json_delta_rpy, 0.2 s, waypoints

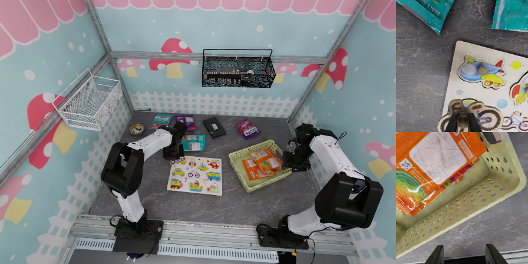R 261 -354 144, -2 0 -100, -17 -98 1, 43. L 322 196 78, 13 5 -99, 21 -98 -2, 11. Camera -117 55 833, 64 3 -77, 6 -100 1

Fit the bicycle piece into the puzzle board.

{"right": {"position": {"x": -0.1, "y": 0.0, "z": -0.1}, "rotation": {"roll": 0.0, "pitch": 0.2, "yaw": 0.0}, "grip": 0.47}, "left": {"position": {"x": -42.8, "y": -99.2, "z": -18.5}, "rotation": {"roll": -0.7, "pitch": -6.9, "yaw": -24.6}, "grip": 0.07}}
